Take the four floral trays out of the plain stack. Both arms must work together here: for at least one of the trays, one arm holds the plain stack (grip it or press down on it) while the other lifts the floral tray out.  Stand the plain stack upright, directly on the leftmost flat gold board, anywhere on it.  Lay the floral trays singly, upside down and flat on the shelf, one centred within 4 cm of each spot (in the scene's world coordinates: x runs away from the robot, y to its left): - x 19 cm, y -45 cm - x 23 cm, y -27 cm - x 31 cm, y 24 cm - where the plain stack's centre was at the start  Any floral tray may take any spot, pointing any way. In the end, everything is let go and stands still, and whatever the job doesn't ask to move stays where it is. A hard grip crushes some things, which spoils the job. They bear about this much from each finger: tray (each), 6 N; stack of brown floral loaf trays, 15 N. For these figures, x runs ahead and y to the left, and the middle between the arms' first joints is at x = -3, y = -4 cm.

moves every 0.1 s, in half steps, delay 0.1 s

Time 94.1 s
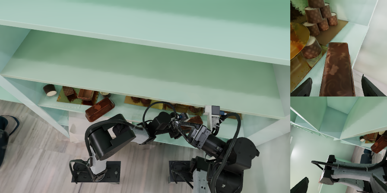C561 R525635306417500555519594529091 L554713334588537529531500405073

L512518499
L510516499
L508514502
L506514502
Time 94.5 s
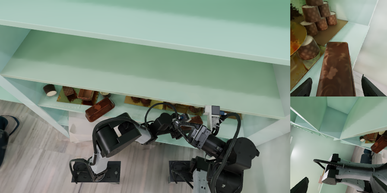C561 R525635306417500555519594529091 L556716334589537528530500405073

L506516502
L502512500
L500508500
L498504498
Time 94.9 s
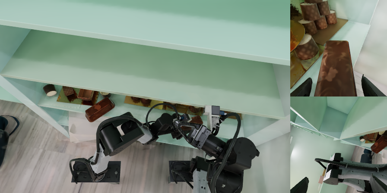C561 R525635306417500555519594529091 L557718335589537528530500405073

hold
hold
L498504500
L498504500
L498504500
L498504500
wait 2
L498502500500500500480
L498502498500500500480
L498502500500500500490
